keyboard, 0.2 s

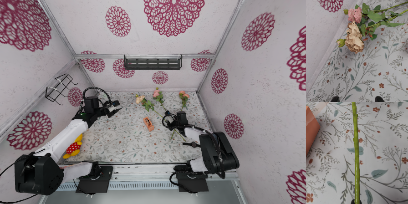R 111 731 402, -52 64 56, 72 -2 69, 1. L -249 567 433, 57 48 67, 45 50 -74, 41. Camera 797, 0 77 64, 100 0 0

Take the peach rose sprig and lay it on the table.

R> a7 r18 s1 i1 q1 j1 x1 L> d9 r4 w1 e5 j3 x1
